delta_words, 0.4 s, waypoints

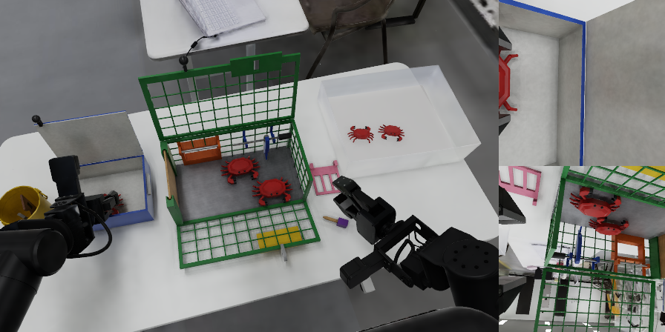R 191 714 320, -55 29 79, -21 -96 20, 54. L -361 821 347, -12 78 61, 98 0 20, 64. Camera 863, 0 88 47, 100 0 0

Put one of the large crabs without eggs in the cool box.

R right 0 tipaway 0 L left 2 down 9 near 3 tipaway 0 open 15
